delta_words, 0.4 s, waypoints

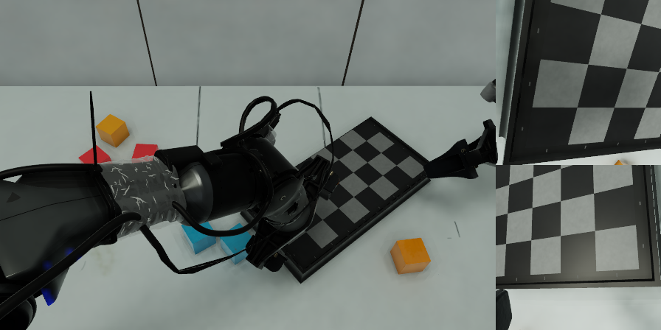R 312 525 394, -61 77 19, 72 43 55, 100. L 72 530 289, 31 92 25, 58 -39 71, 100. Camera 619, -1 80 60, 100 1 0

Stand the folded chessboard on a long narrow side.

R left 24 down 34 away 29 tipaway 0 L right 4 down 37 near 5 tipaway 0
